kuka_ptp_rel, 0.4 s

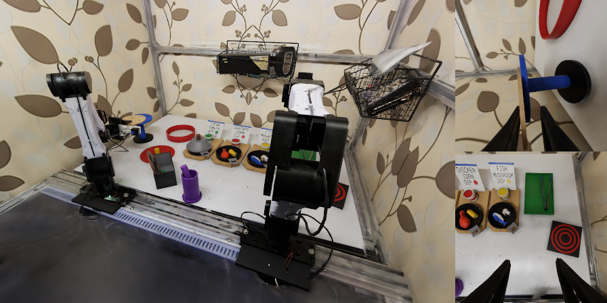R joints 4 55 56 -56 2 3, 251 -297 201, 56 0 -83, 0 -100 0, 68. L joints 44 96 19 62 41 101, 331 476 112, 98 5 -19, -19 1 -98, 31. Camera -390 -300 533, 80 29 -52, 34 -94 0

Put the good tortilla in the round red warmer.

R: GRIP(68.3)
L: PTP_REL {A1 0.38, A2 -1.02, A3 -0.42, A4 -1.00, A5 -0.14, A6 0.27}
L: GRIP(30.3)
